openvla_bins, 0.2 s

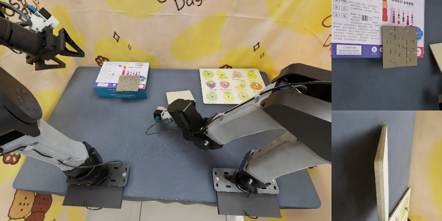R 67 -28 614, -6 -51 86, -6 -86 -51, 13. L -291 -157 465, 45 10 89, 88 -23 -42, 91. Camera 558, -1 -54 -84

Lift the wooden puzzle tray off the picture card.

128 137 136 128 127 128 54 128 128 128 128 128 128 255
